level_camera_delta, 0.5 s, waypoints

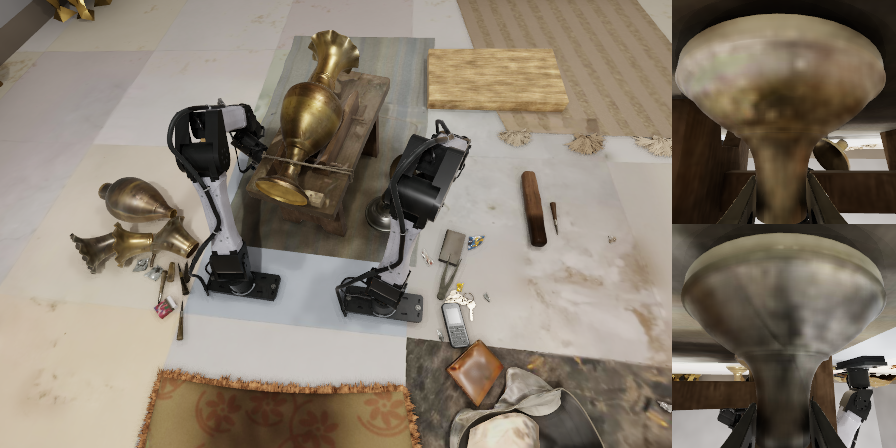R 79 760 511, -71 70 8, -11 0 -99, 35. L -205 782 625, 68 69 -27, 38 0 93, 32. Camera 855, -7 86 50, 100 8 0

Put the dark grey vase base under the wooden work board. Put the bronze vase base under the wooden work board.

R436503522500500505465 L524497486498498498468
